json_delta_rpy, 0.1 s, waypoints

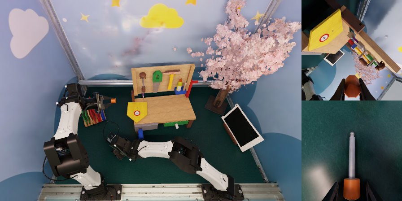R 230 253 17, 40 51 -77, 79 -61 0, 45. L 381 264 278, 46 -82 -35, 70 8 71, 22. Camera -124 68 897, 63 -1 -77, -1 -100 1

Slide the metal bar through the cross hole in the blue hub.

{"right": {"position": {"x": 0.5, "y": 1.4, "z": 0.2}, "rotation": {"roll": 0.4, "pitch": -0.4, "yaw": 0.0}, "grip": 0.00}, "left": {"position": {"x": 0.0, "y": -0.1, "z": -0.4}, "rotation": {"roll": 0.3, "pitch": -0.3, "yaw": -0.4}, "grip": 0.00}}
